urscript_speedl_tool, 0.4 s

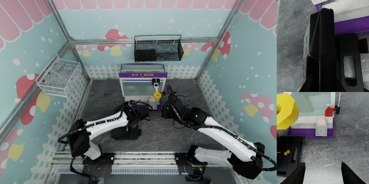R 173 629 359, -16 73 67, 98 16 6, 60. L -85 735 367, -28 78 56, 94 35 -2, 32. Camera 881, 0 78 62, 100 1 0

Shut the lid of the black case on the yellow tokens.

speedl(in_tool([0.000, 0.000, 0.000, 0.00, 0.00, 0.00]), a=5) # right
rq_move(90) # right
speedl(in_tool([-0.020, 0.080, 0.024, 0.15, -0.02, 0.13]), a=5) # left
rq_move(167) # left
